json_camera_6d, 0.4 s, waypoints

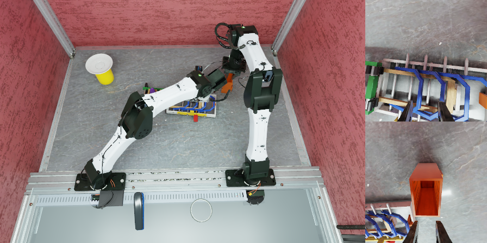R 218 -208 1005, -3 45 89, 98 18 -6, 23. L 48 -123 981, -14 -9 99, 99 5 15, 30. Camera 917, 0 -46 -89
{"right": {"position": [0.218, -0.208, 1.005], "rotation": [0.186, -0.873, 0.450, 0.982, 0.178, -0.062], "gripper": 0.023}, "left": {"position": [0.048, -0.123, 0.981], "rotation": [0.061, -0.995, -0.082, 0.988, 0.048, 0.148], "gripper": 0.030}}

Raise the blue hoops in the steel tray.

{"right": {"position": [0.236, -0.222, 1.010], "rotation": [0.182, -0.908, 0.377, 0.983, 0.166, -0.076], "gripper": 0.023}, "left": {"position": [0.037, -0.116, 1.010], "rotation": [0.090, -0.995, -0.047, 0.977, 0.079, 0.201], "gripper": 0.029}}
